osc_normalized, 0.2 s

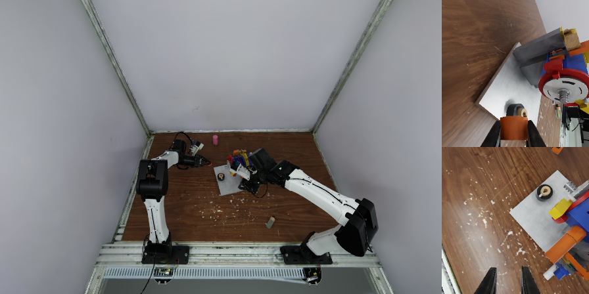R 248 -32 189, 21 50 -84, 88 -47 -6, 26. L 437 139 87, 13 -90 -42, -44 -43 79, 27. Camera -130 49 910, 64 2 -77, 0 -100 -2

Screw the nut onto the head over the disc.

[0.003, 0.001, -0.003, 0.000, 0.000, 0.000, 0.45, -0.130, -0.100, 0.040, -0.094, 0.114, -0.145, 0.71]
